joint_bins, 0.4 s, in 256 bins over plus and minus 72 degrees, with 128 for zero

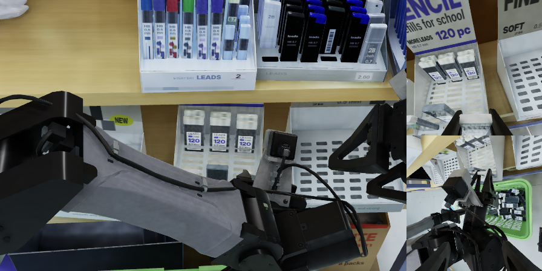R joints 31 42 66 -76 -21 49, 107 -167 260, 28 61 -74, -6 -76 -65, 63. L joints -82 115 75 -28 -66 -56, 214 -77 109, 93 -3 -36, -9 -98 -17, 32. Camera -251 9 717, 67 -1 -74, -1 -100 1

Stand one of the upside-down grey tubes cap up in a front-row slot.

128 128 128 128 128 128 178 128 123 116 145 129 125 77
